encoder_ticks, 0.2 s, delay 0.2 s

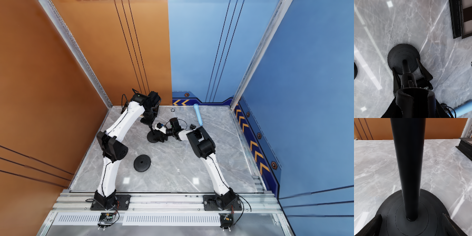R joints 31 142 89 22 -55 -25, 422 103 29, 1 95 -30, 100 -1 0, 79. L joints -28 132 142 -92 -10 -97, 422 119 182, 22 9 -97, 93 -33 18, 36. Camera -56 -62 796, 64 0 -77, 0 -100 0
2398,3669,3063,2303,1425,1759,79,1728,3545,3660,1005,1937,941,36

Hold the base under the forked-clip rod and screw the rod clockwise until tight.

2400,3674,3053,2289,1442,1750,79,1728,3539,3660,1005,1934,939,36
